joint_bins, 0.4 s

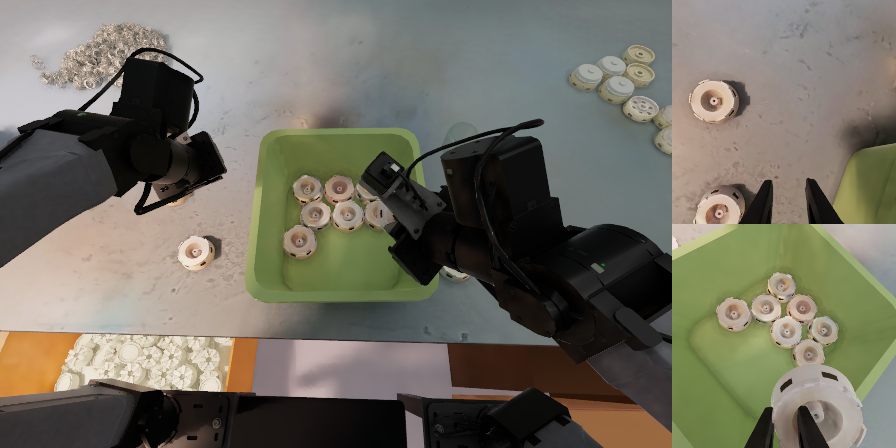R joints 28 61 49 -37 -5 -23, 256 -90 180, 52 40 -76, 74 -65 17, 18. L joints -10 87 62 -36 -10 -35, 373 220 130, 50 10 -86, 42 -90 14, 26. Camera 63 -16 578, 43 2 -90, 3 -100 -1

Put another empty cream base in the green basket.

156 215 159 127 126 127 14 159 178 150 139 118 120 82
